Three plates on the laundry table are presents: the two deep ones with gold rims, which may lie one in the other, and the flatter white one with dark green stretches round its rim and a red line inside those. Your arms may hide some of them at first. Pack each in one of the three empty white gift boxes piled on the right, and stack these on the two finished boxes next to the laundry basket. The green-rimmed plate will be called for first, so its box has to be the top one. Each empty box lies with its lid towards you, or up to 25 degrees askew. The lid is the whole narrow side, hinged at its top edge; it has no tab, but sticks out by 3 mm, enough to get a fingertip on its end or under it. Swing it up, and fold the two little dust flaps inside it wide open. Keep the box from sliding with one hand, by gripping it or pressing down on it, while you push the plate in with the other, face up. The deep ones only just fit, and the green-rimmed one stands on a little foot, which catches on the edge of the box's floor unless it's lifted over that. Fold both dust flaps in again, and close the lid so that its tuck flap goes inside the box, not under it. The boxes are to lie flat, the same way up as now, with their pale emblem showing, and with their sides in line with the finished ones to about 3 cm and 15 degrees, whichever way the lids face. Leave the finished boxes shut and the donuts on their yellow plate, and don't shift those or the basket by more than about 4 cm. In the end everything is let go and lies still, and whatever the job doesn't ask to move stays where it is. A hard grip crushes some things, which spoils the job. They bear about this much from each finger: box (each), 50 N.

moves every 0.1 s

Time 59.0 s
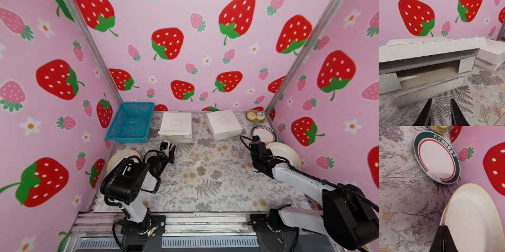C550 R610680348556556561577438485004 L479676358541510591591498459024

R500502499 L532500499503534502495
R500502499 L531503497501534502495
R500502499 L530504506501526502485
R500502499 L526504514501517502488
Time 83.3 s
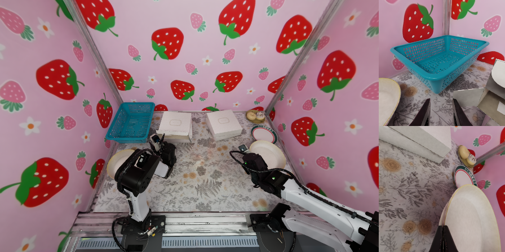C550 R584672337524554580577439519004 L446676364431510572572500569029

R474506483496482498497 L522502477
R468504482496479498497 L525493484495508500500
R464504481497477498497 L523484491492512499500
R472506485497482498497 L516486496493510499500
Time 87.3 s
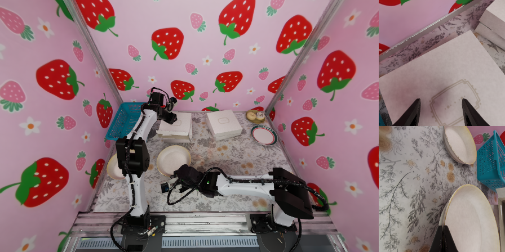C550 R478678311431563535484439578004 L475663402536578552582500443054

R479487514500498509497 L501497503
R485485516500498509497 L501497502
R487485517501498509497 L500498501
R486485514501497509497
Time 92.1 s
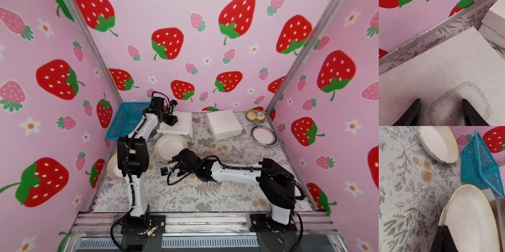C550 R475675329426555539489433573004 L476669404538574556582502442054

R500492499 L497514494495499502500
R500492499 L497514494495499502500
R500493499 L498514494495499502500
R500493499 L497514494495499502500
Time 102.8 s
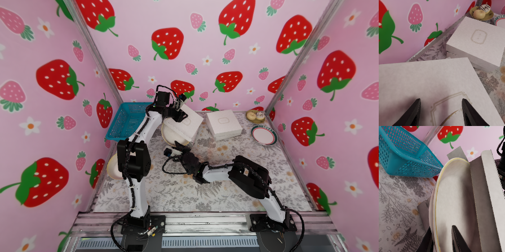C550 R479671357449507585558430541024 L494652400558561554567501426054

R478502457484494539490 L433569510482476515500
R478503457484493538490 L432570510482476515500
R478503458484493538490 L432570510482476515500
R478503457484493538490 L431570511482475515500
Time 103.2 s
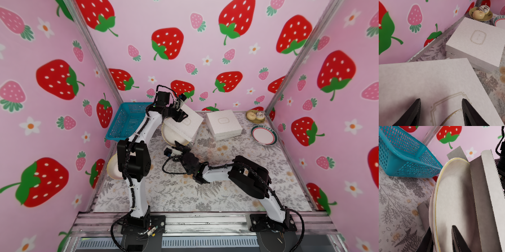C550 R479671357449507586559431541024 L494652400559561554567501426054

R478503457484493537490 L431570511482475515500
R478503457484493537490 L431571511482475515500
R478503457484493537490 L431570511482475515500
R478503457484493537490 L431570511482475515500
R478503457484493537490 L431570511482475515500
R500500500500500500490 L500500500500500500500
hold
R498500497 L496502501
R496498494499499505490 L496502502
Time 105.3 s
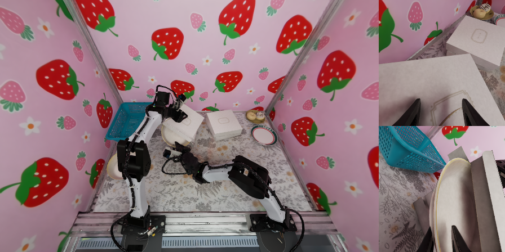C550 R480673357450511586551424539023 L493652400558562553567501426054

R495491494497498514490
R494495494495499510507
R494499494493498507500
R494500495491498506500
R494499494490498506500
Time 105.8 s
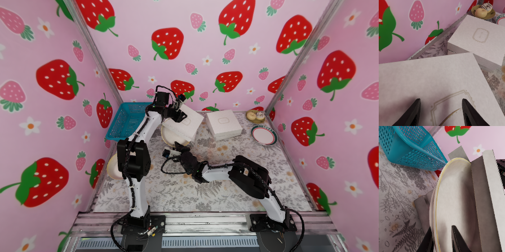C550 R480674358451515586548422540023 L492653400557562554568501427054

R494497494489498506500 L502498499
R494495493489498507500 L503497499
R493492493489498508500 L503496499
R490488492490497509500 L504495499
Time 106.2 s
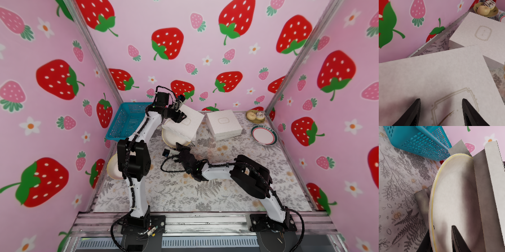C550 R482679359457526586541420544023 L492654400556563554569500428054

R487483491491496511500 L504495499
R483477490492495513500 L503495499501501499500
R479472488492494514500 L503497499500502501500
R475467487493493515500 L502500499499502502500
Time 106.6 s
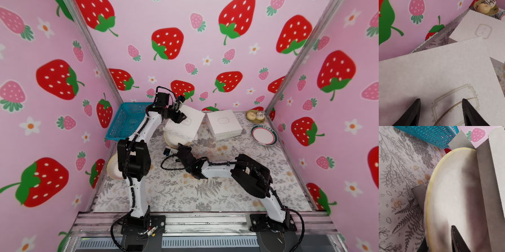C550 R484683361463534586538421548023 L491656400556564552569499428054

R474468487493492514500 L502501500498502503500
R474468487493491513500 L502501499498502503500
R474469487493491512500 L501502499498502504500
R474471487493490511500 L501503498498502504500
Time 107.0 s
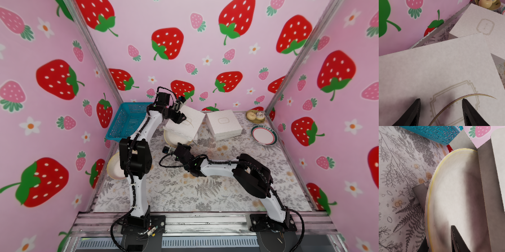C550 R484682361465540585537423551022 L491658400554568550569498427054

R475472487493490510500 L501502499498502505500
R475474486493490509500 L500501499498503505500
R475475486492490509500 L500501499498503505500
R476477486492490508500 L500501499498502505500
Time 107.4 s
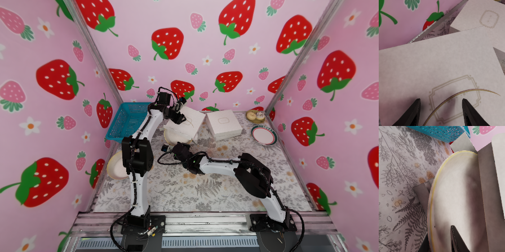C550 R483680362467545583535424555021 L491661401552572546568498427054

R476479486492490507500 L501500498499502504500
R476481485492490507500 L501498499499502504500
R475481486492491507500 L501497500499503504500
R474481487492491508500 L502496501500503504500
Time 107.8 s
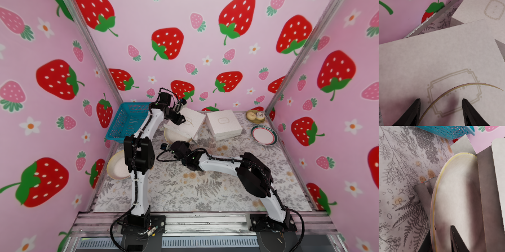C550 R483679362469550581532425559021 L490665401549576542568496427054

R473480487494491510500 L502495502501503504500
R472481487497491512500 L503492503503503503500
R473484486498491512500 L503487504504503502500
R473484485498492513500 L504486504505503501500
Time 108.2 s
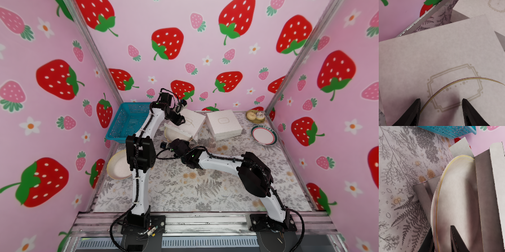C550 R483678363469552580531426560021 L489667400548578540568496427054

R472484485498491513500 L504486504505503501500
R473484486498492513500 L504486504505503501500
R472484485498492513500 L504486504505502501500
R473484486498492512500 L504486504506502500500
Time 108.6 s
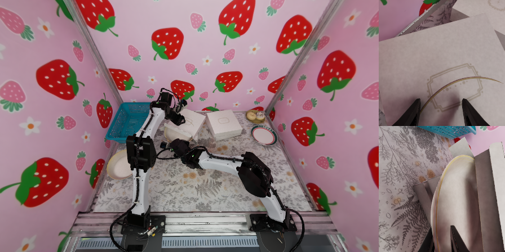C550 R483678363469552580532426560021 L489667400547579539567496426054

R473484486498492512500 L504486504506502500500
R475485487498492511500 L504486504505502499500
R477487488499492510500 L503486504505501499500
R479487489499492509500 L503487504505501499500
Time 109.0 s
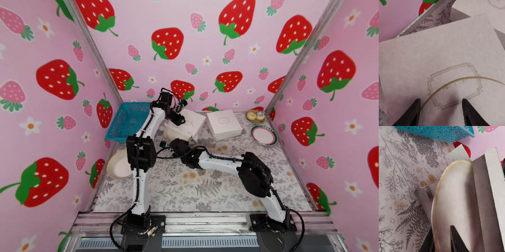C550 R480676362464550579537430561020 L489667400546580539567497426054

R483489491500493505500 L503487505505501499500
R492494494500495500514 L503487505505501498500
R500497499501497498500 L503488505505501498500
R505500502501499496494 L502489504504501498500
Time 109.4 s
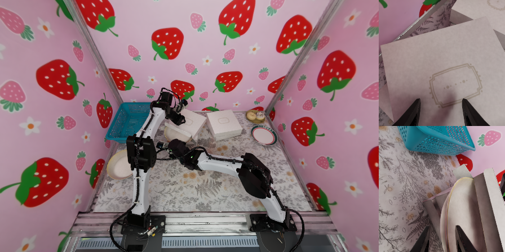C550 R476674359457549576537433564031 L490666401547579540567498425054

R506500503501500496486 L502490503503501498500
R506500502501501497492 L502491501
R505500501 L501493501
R505500501 L501496500
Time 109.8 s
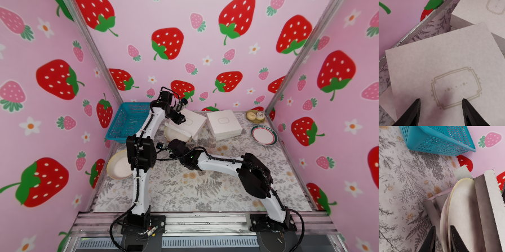C550 R476674359457549576535432564020 L490665401548578541566499425054

R505500501 L500497499
R505500501 L500497499
R504500501 L500498499
R504500500 L500498499
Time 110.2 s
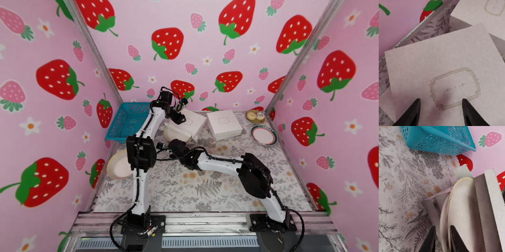C550 R476674359458549576535431564020 L490664401548577541566499425054

R503499500 L499498500
R503499500 L499498500
R502499500
hold
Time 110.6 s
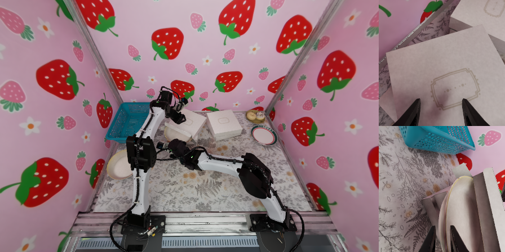C550 R477674359459549577535431563020 L490664402548577541566499425054

hold
hold
hold
hold
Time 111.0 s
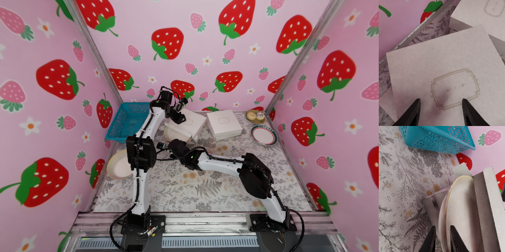C550 R477674359459549576535431563020 L490664402548577541566499425054

hold
hold
R498502499497495500500 L499497496499499501500
R496504497494490501500 L499492494497500501500
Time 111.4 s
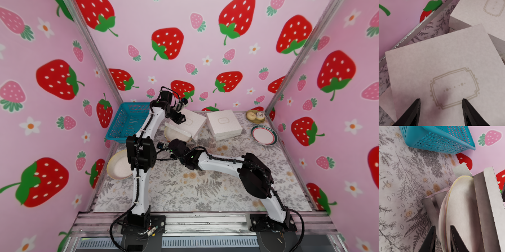C550 R477674359458550576534432564020 L490664401548578541566499425054

R497503498492487501500 L499486495
R498502498493487500500 L499484498
R497501497494488500500 L499498498497499501500
R495502495496490499500 L499512497494499501500
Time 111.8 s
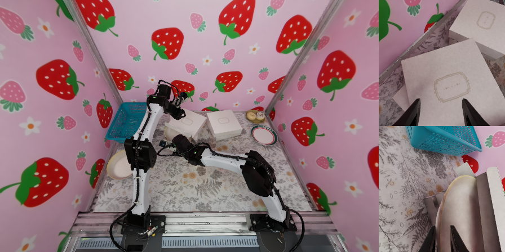C550 R478674361452554569530436571020 L490653401549575544566502425054

R495503495496490499500 L499518498494499502500
R496502496497491499500 L499514501495499501500
R497501498497492499500 L499511503496499501500
R497499499498493500500 L500513504496499501500
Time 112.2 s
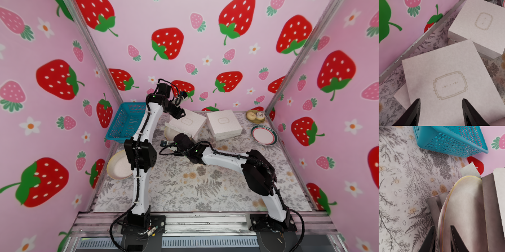C550 R478676361449557565526438574020 L490650400549575545566502425054

R496497498499494500491 L500518504496499501500
R496496498500496500491 L500523504495499501500
R496495497500497500484 L500524505495499501500
R496495497500497501488 L500524505495499501500
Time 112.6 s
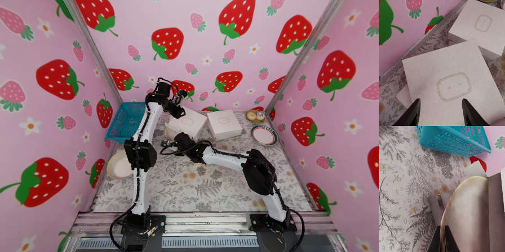C550 R479677361449558563524439576007 L490649400549575545566502425054

R496494499501498501494 L500524504495499501500
R494491500502497502494 L500524504495499501500
R494491500502497502494 L500523504495499501500
R494491500502498502494 L500522504495499501500
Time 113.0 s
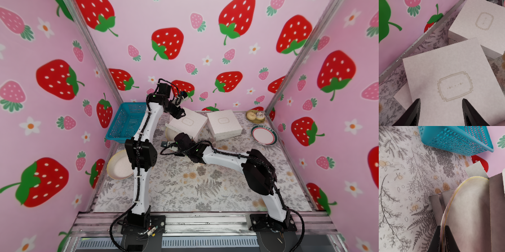C550 R479677360449559563523439576007 L490652401549576543566501425054

R494491500502498503494 L500516503497500501500
R494491500502498503494 L499506501
R494491500501499503494 L499498500
R495491501502499503494 L499496499
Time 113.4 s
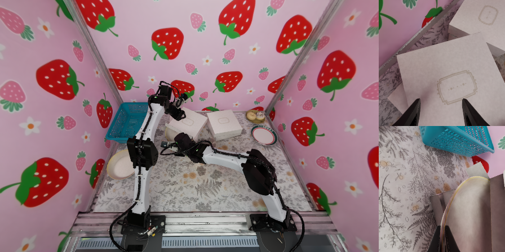C550 R479677360449559562522439576007 L490656401548577541566499425054

R496491502502500503494 L499496499
R496491502502500503494 L499496500
R496491502 L499496500
R498492503 L500496499
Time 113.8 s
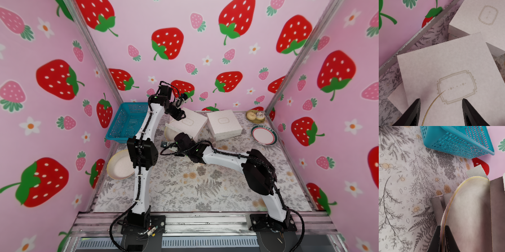C550 R478677360447559561521439577007 L490656401548577541566499425054

R499493503 L500496499
R499493503 L500497499
R499494503 L499497500
R500494502 L499497500
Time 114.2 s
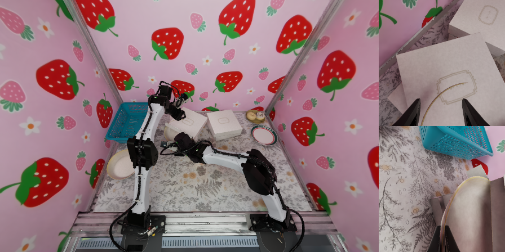C550 R478676360446558562522439576007 L490656401548577541566499425054

R500495502 L499496500
R500496502 L500496499
R500496502 L500496499
R501497501 L500497500
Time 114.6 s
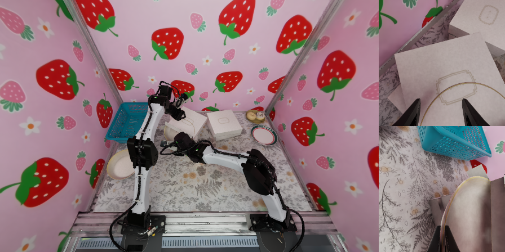C550 R477675360446557562523439576007 L490656401548577541566499425054

R501498501 L500497500
L500497500
L500497499
L500497500
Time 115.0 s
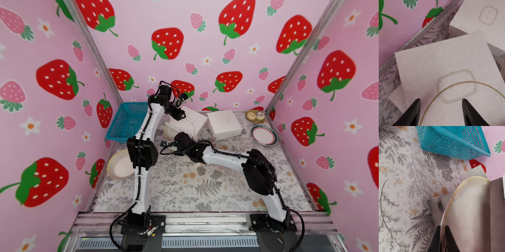C550 R478675361447557563523439575007 L490655401548577542566499425054

hold
hold
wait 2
R502501498498500497494
R503502496496500495494
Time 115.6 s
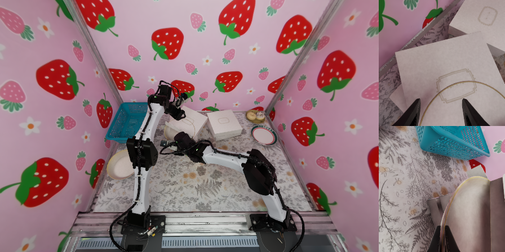C550 R477674361447557563523439575007 L490655401548577542566500425054

R504502496495500494494
R504504495494500493494
R503505494494499494494
R501505494494498495494 L499501502
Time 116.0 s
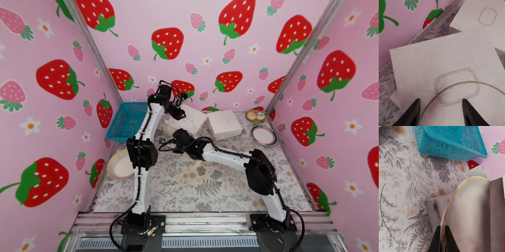C550 R477670361448558562523439576007 L490654401548577542566500425054

R502508491495494496494 L499501502500498501500
R503510489495490498494 L499503503500496501500
R506514486495486498494 L499506503499495501500
R509516484496484497494 L500505503499494500500
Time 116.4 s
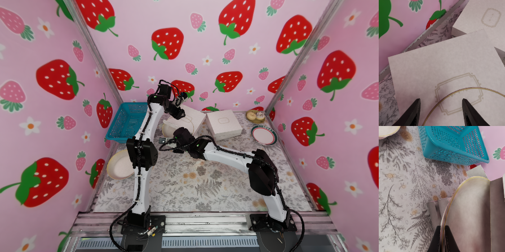C550 R477668359443559557518441579007 L489654402546577544568502426054

R512518487497484496494 L501503501499494500500
R511518489498484496494 L502501501499494500500
R510518488498483497494 L501497501500494499500
R510517487498483498494 L501494501501494499500
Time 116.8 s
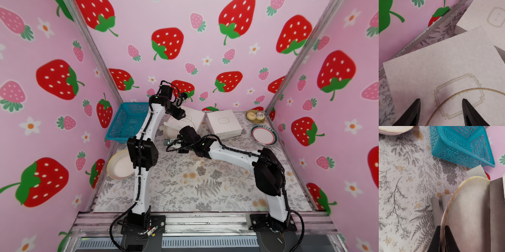C550 R481669357438561550508442581007 L490656403544578545571501430054

R510516487498482498494 L500494501501494499500
R510515487498482498494 L500495501501494499500
R509515488498482498494 L501496501501494499500
R510516487497482498494 L501497500500494500500
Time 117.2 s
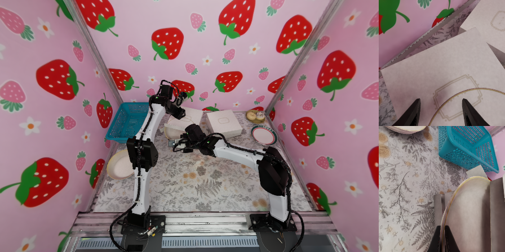C550 R485669357433561543498441581007 L489655404541577548574501433054

R510517487497481498494 L501497501500494500500
R511518486496481498494 L501496501501494500500
R512519486496482498494 L501495501501494499500
R512520485496483497494 L500495501501494499500
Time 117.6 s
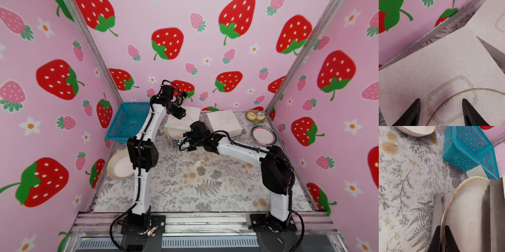C550 R488668358428560536490440579007 L489655404539578549577502437054

R510521484495485497494 L500495501501495499500
R509521485495486497494 L501496500500496499500
R509521486495487497494 L501497499500496499500
R510521488496488496494 L502497499500496499500
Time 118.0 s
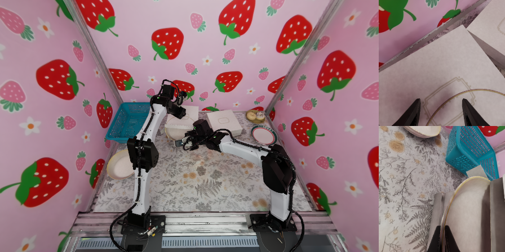C550 R490668358426560531483439577007 L489655404537578551580501440054

R510521488495489496494 L502497499500497499500
R507521487495491497494 L502497499
R505520486494492497494 L501497500
R503519485494493498494
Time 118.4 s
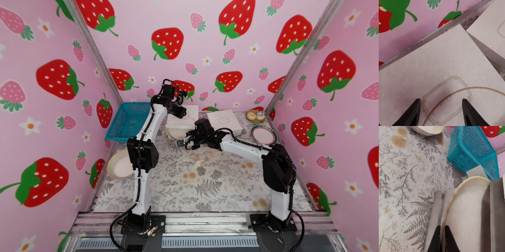C550 R492668359426560530480438576007 L490654404537577552581501441054

R503519485493493498494
R503519485493493498494
R503519485493493498494
R503518487494495498494
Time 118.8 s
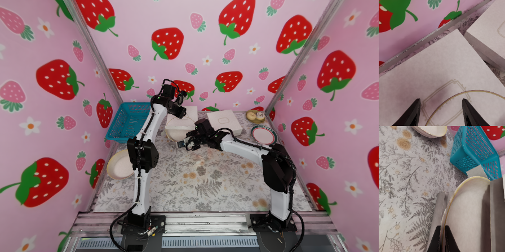C550 R492670357425561526478440577007 L490654404537577552581501441054

R503516490495496498494
R501510494497498499494
R500505498
R499503500
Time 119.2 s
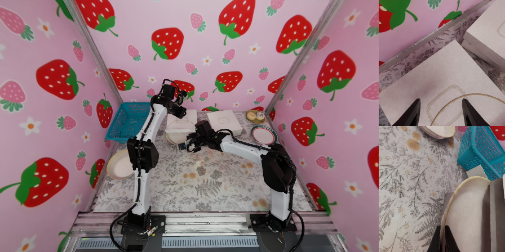C550 R492672355425563522475443578007 L490654404537577552581501441054

R499503501
R499502502
R499502502
R499501502
R499501502
R499501502
R499501502
R499501502
R499501501
R500502501
